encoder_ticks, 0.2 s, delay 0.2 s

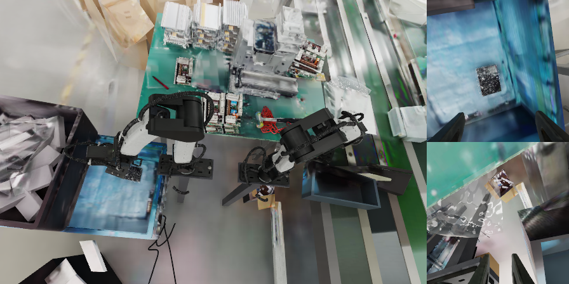R joints -64 75 43 -59 0 -37, 82 -324 58, -1 1 -100, -46 -89 -1, 24. L joints 99 88 30 -20 15 21, 7 399 -22, 23 24 -94, 95 -26 16, 80. Camera -263 169 875, 40 -12 -91, 6 -99 16
1319,2898,2539,1374,2049,1629,24,3170,3047,2385,1825,2223,2288,80

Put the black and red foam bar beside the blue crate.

1346,2971,2602,1386,2027,1532,46,3170,3047,2385,1825,2223,2288,80
